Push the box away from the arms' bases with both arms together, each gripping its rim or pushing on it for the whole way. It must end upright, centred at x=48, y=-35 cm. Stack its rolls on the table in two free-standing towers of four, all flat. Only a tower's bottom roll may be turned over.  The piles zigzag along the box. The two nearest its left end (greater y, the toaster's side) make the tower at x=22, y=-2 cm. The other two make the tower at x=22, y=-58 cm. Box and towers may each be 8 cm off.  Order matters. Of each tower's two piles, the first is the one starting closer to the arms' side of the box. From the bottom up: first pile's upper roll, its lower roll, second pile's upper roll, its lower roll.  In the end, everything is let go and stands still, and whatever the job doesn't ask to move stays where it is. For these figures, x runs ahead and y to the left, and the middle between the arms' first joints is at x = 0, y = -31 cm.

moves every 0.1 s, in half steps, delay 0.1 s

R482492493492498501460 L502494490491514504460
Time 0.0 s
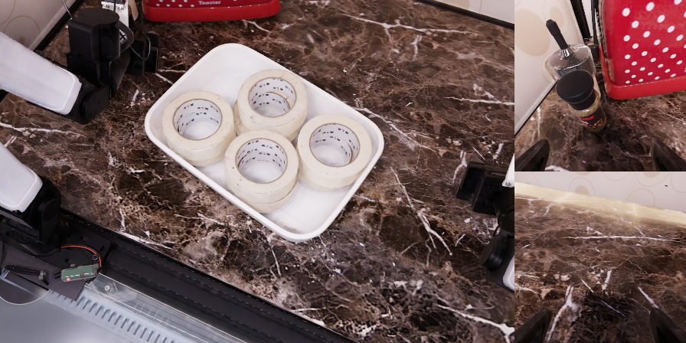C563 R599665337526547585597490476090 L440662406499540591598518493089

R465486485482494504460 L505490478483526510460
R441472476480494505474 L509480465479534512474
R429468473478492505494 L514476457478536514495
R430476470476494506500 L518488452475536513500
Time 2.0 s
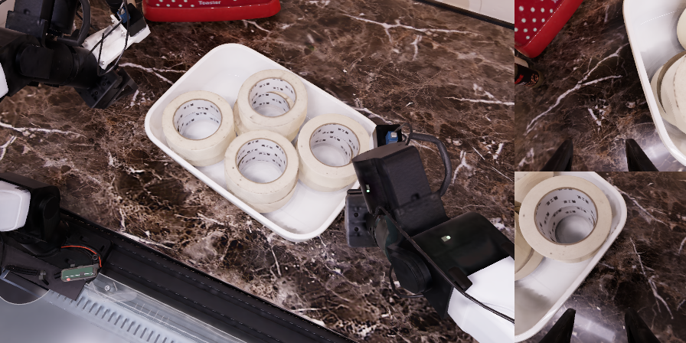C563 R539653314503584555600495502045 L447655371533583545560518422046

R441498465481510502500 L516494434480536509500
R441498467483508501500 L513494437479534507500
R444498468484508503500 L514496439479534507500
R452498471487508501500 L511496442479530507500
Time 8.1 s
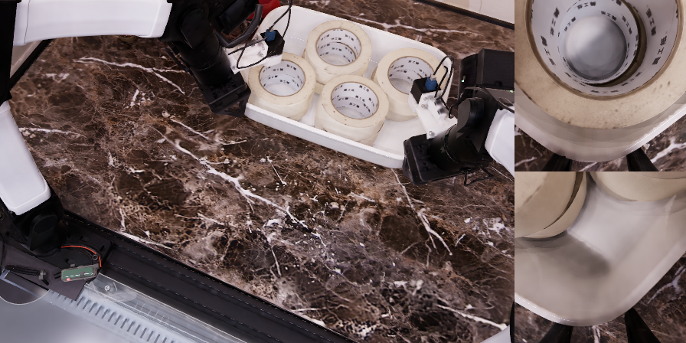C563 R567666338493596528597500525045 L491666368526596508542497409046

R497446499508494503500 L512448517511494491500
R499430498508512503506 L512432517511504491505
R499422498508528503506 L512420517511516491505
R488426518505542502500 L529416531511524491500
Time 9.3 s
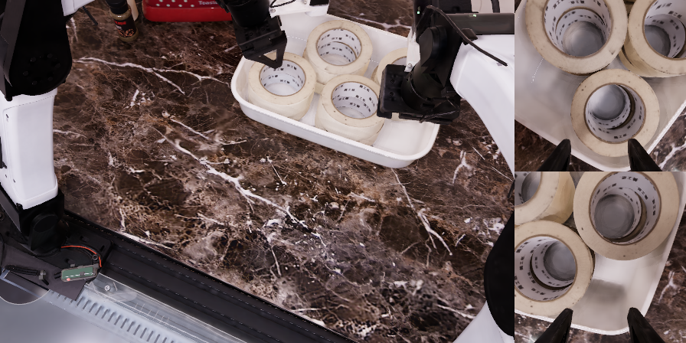C563 R556651355504595532599501483050 L509649383535594505515500401050

R497506528499524498500 L511518526498510505500
R501506522499524498500 L508520523496510506500
R502506519498524496500 L505520520496510506500
R501506517498524496500 L502520519498510505500
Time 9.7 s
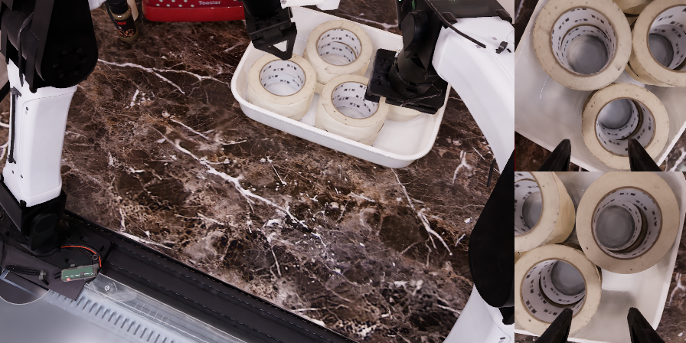C563 R555651359507595532596501474050 L512649386535594503510500401050

R498506516498522496500 L501520517498512505500
R502506514498522496500 L503520516497512503500
R503506512498520496500 L504518518497510503500
R506506508498516496500 L498520514497506503500
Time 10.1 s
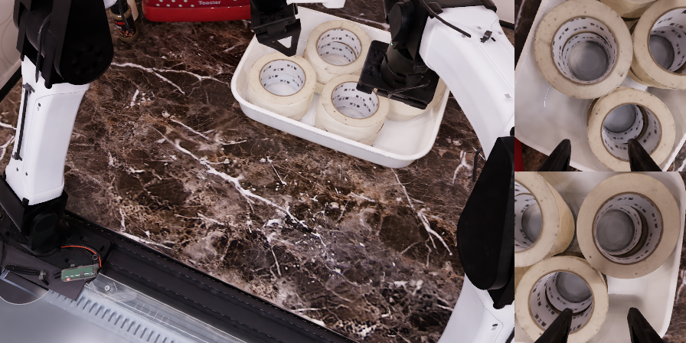C563 R553651362511595530593501464050 L515649388535594501503500400050

R508506503498510496500 L493520510498502505500
R509506500498506496500 L491518509
R509504500 L491518509
R507504501 L491518510
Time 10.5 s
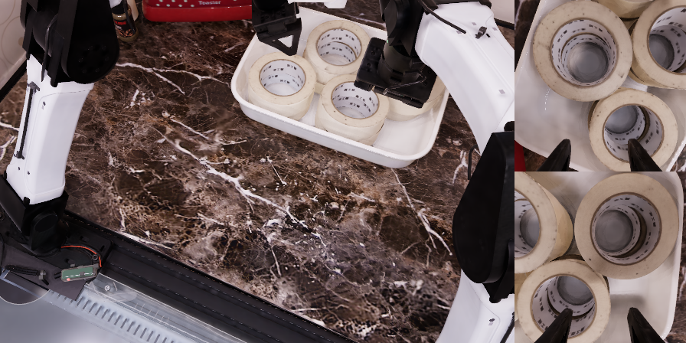C563 R553651362512595529592501460050 L515650388535594500501500400050

R508504503 L493518510
R508504503 L493518510
R508504503 L493518510
R508504503 L493518510
R508504503 L493518510
R508504503 L493516510
R508504503 L493512510
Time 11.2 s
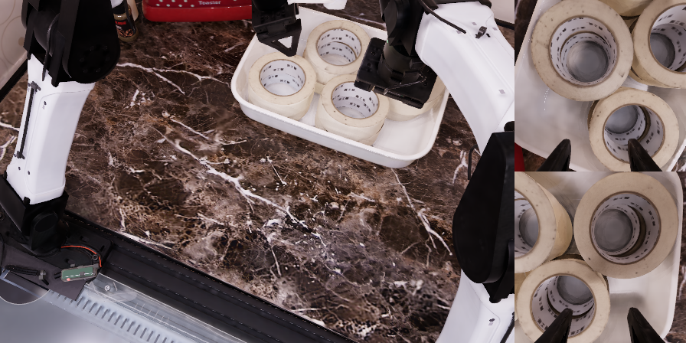C563 R553651362512595529592501460050 L514651388534594500502499400050

R508504503 L496506506
R506504504 L497502503
R503504503
R503502503
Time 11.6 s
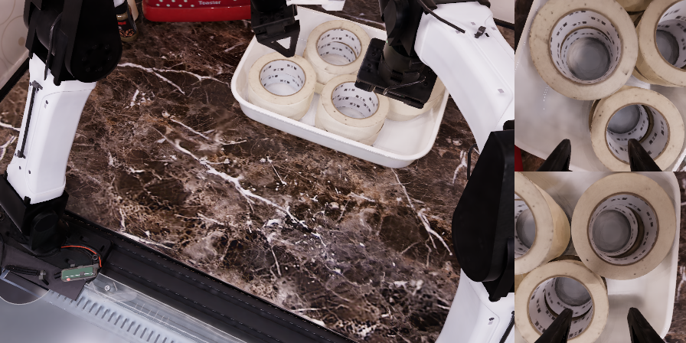C563 R554652362513595529592499460050 L514652388533594499502499400050

hold
hold
hold
hold
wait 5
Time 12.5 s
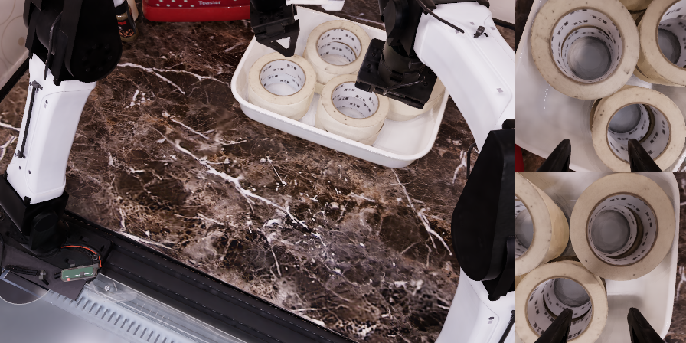C563 R554652362514595529592499460050 L514652389533594500502499400050

hold
R494516507507500501500 L506518504503500497500
R487532510512500501500 L512538508506500493500
R489554505507500501500 L510556507504500494500
R490560498 L510552507506500493500
R491546500 L510536509506500493500
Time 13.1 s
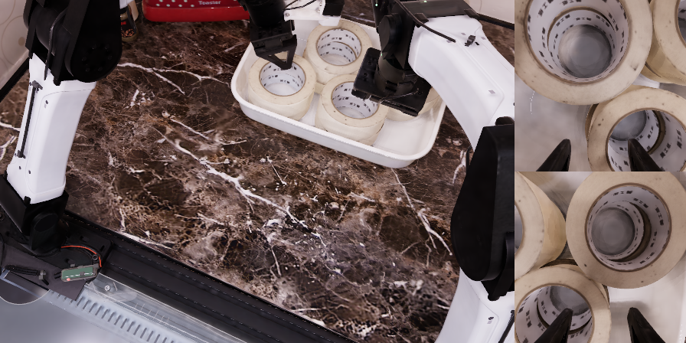C563 R553658363514594530591500459050 L513661388532595499502498400050

R495544498503500501500 L509528505506500493500
R495534494498500501500 L505514502504500494500
R495528489496500500500 L501510497501500497500
R496522486496500500460 L502496499501500497460
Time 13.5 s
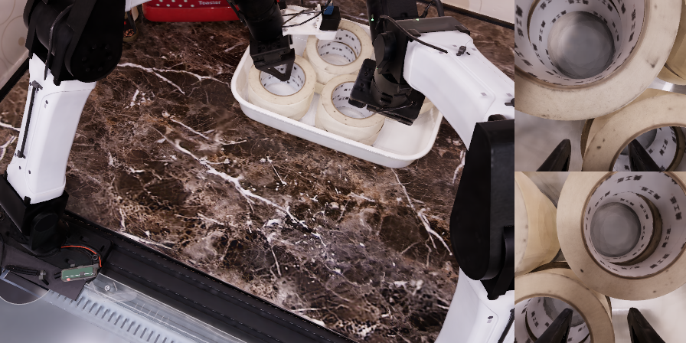C563 R553663363513594532591501459050 L513667388532595499502498400050

R495518485496500500460 L504490500501500497460
R496516486496500500468 L503492501501500497468
R501516487495502498477 L503492501501500497476
R502516486495500498477 L502492499501500497476
